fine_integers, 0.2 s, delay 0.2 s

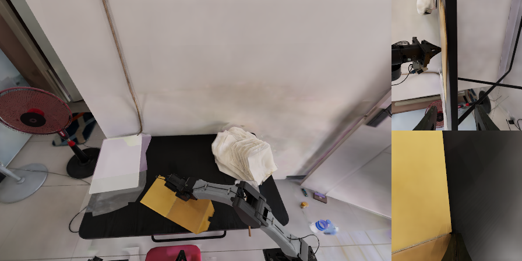R 343 42 15, 55 4 -83, 73 -50 46, 2. L 41 61 3, 97 -8 -21, -21 0 -98, 45. Camera -74 16 894, 69 -5 -73, -6 -100 1
34323,4228,1471,24067,13990,7549,249,4062,6147,311,-13303,14263,-11637,4530

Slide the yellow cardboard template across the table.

32107,5537,998,24670,14080,7182,262,4078,6166,297,-13306,14263,-11638,4500
